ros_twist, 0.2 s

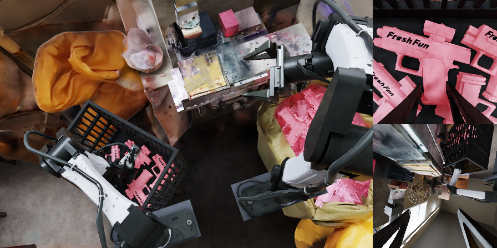R 264 -170 112, 39 81 -44, -92 36 -15, 86. L 282 290 -411, 23 -20 -95, -75 -66 -4, 48. Camera -10 0 694, 34 1 -94, -30 -94 -12

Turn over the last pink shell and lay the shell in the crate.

right_twist: {linear: {x: 0.000, y: 0.000, z: 0.000}, angular: {x: 0.00, y: 0.00, z: 0.00}}
right_gripper: {position: 0.086}
left_twist: {linear: {x: 0.005, y: 0.002, z: 0.000}, angular: {x: 0.03, y: -0.04, z: 0.00}}
left_gripper: {position: 0.035}
